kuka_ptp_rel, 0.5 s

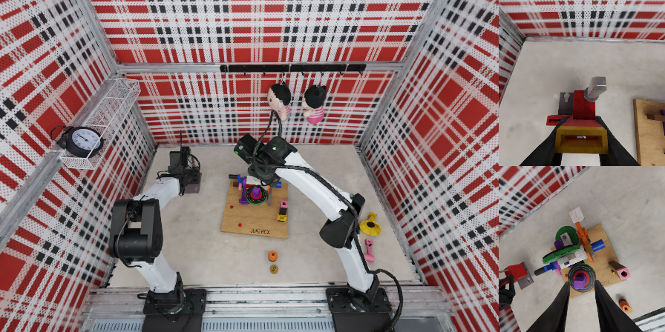R joints 49 125 140 -89 26 79, 354 -8 256, 49 -10 -87, -50 -85 -19, 36. L joints 0 98 62 -9 -1 -1, 464 305 131, 71 2 -71, 2 -100 0, 42. Camera -126 56 880, 64 0 -77, -1 -100 0

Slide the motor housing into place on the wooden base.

R: PTP_REL {A1 -0.81, A2 0.15, A3 2.42, A4 -1.29, A5 -0.47, A6 0.00}
R: GRIP(36.7)
L: PTP_REL {A1 0.04, A2 0.00, A3 0.12, A4 -0.10, A5 0.03, A6 0.02}
L: GRIP(0.0)
